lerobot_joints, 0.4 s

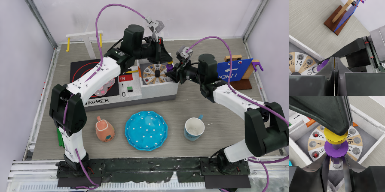R joints 18 83 48 18 -32 -9, 375 -89 192, 60 77 -24, 79 -61 -1, 20. L joints -36 107 97 -12 28 -19, 385 -81 276, 39 -86 -33, -72 -51 47, 0. Camera -193 7 938, 51 2 -86, -1 -100 -3
{"right_j1.pos": 18.1, "right_j2.pos": 83.2, "right_j3.pos": 48.0, "right_j4.pos": 17.9, "right_j5.pos": -32.2, "right_j6.pos": -9.0, "right_grip.pos": 23, "left_j1.pos": -35.9, "left_j2.pos": 107.3, "left_j3.pos": 97.0, "left_j4.pos": -12.1, "left_j5.pos": 28.2, "left_j6.pos": -18.9, "left_grip.pos": 0}

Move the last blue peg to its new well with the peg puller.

{"right_j1.pos": 18.1, "right_j2.pos": 82.7, "right_j3.pos": 49.6, "right_j4.pos": 16.2, "right_j5.pos": -32.5, "right_j6.pos": -9.0, "right_grip.pos": 0, "left_j1.pos": -35.9, "left_j2.pos": 106.9, "left_j3.pos": 92.6, "left_j4.pos": -10.4, "left_j5.pos": 28.0, "left_j6.pos": -18.5, "left_grip.pos": 0}
